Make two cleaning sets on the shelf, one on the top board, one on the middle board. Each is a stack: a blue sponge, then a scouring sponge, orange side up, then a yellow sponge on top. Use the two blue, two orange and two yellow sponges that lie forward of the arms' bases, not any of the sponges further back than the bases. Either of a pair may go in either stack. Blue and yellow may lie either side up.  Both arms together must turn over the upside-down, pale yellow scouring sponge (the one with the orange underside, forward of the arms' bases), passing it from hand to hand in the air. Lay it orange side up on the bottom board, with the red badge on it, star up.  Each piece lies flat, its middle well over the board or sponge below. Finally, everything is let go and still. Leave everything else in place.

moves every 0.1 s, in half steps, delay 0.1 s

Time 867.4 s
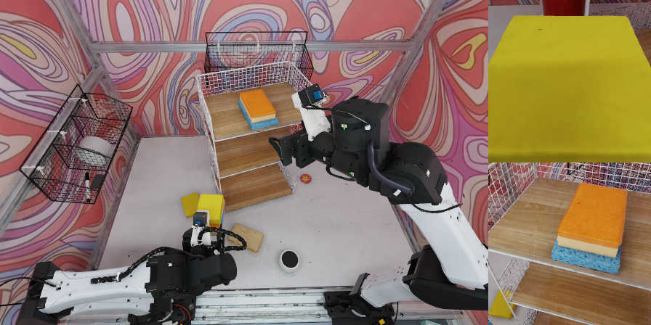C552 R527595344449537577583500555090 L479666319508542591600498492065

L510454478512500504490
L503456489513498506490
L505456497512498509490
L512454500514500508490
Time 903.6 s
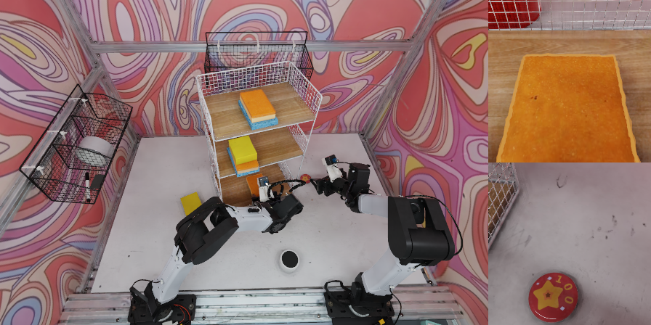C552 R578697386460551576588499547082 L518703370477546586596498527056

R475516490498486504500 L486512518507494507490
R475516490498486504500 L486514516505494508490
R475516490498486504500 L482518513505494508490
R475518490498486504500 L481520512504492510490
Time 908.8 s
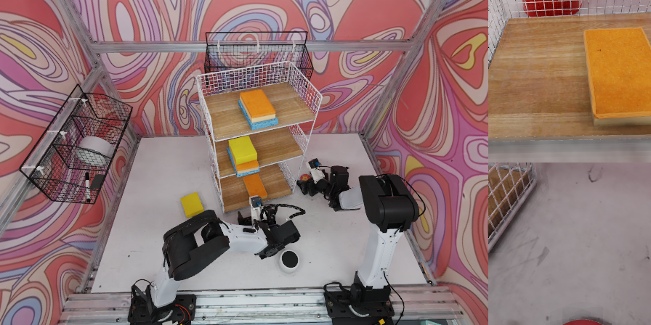C552 R566712396451546574583500555082 L507701350473541587596504528091

R513534494488508496500 L442470470508504495500
R513534494488508496500 L421474464508504497500
R513534494488508496500 L444476474506504499500
R513534494488508496500 L445476480506504499500
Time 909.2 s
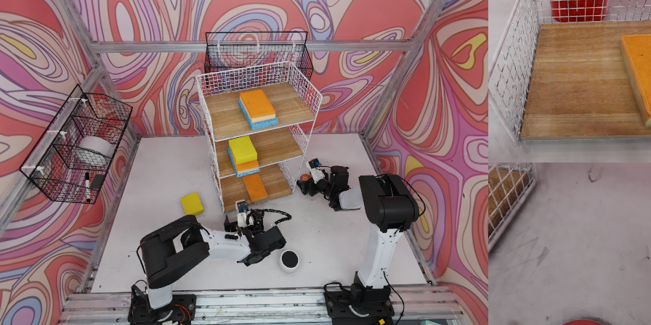C552 R566712396451546574583501555082 L497698345474539588596502528091

R513534494488508496500 L438480480506504499500
R513534494488508496500 L417484472504504502500
R513534494488508496500 L438482480
R513534494488508496500 L441486485504502500500
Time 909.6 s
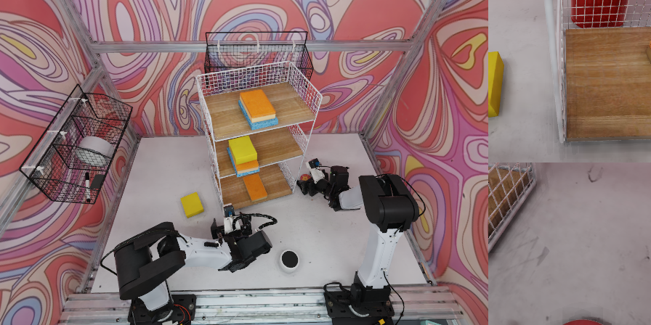C552 R566712396451546574583501555082 L486696341475537589596501526091

R513534494488508496500 L433494483506502501500
R513534494488508496500 L410500476
R513534494488508496500 L436496484
R513534494488508496500 L444488504504500500500
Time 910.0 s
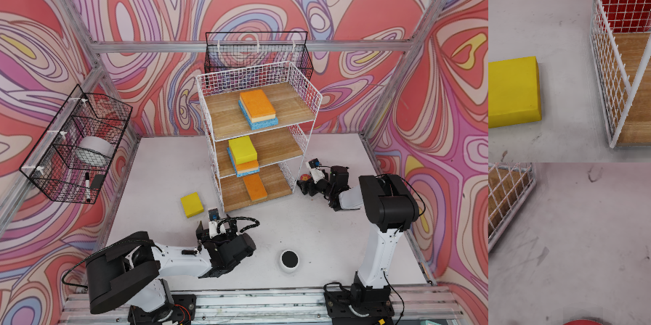C552 R566712396451546574583501555082 L473695338474535590596501527091

R513534494488508496500 L442490520504496500500
R513534494488508496500 L423492524504494502500
R513534494490508495500 L438488541502496499500
R513534494490508495500 L458484557501498497500
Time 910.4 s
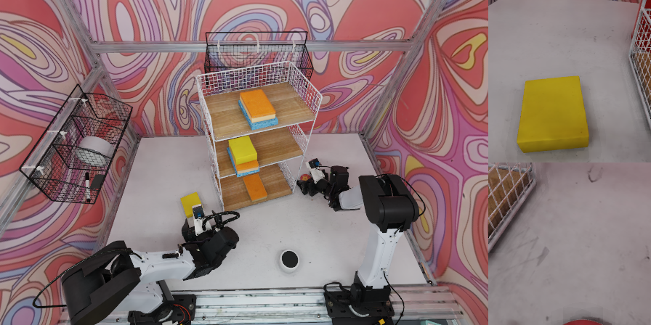C552 R566712396451546574583501555082 L462693341466532589594501535091

R513534494488508496500 L472484565501500497500
R512534493488508496500 L491490553499506498500
R512534493488508496500 L503500547500508496500
R512534493488508496500 L511504545503510493500
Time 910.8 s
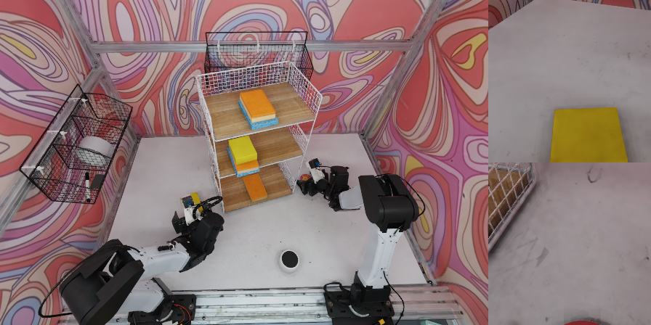C552 R566712396451546574583501555082 L453693349458532585590504543091

R512534493488508496500 L510508543504508491500
R512534493488508496500 L512506538504508491500
R512532493488506496500 L514500534507508489500
R512534493488506496500 L519492526508510490500
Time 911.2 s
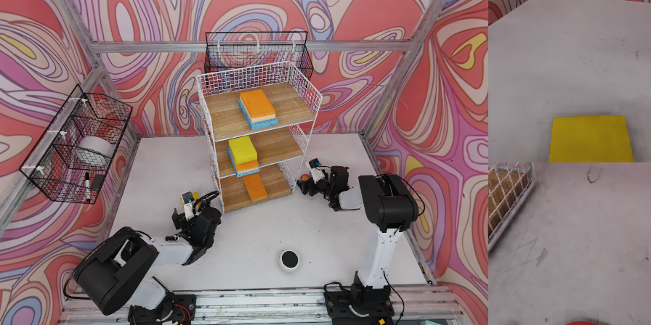C552 R566712396451546574583501555082 L451696353456533584589506544091

R512532493488506496500 L519496519506510491500
R512532493488506496500 L519500516506510491500
R512534493488506496500 L517508516505510492500
R512532493488506496500 L516510514505508492500
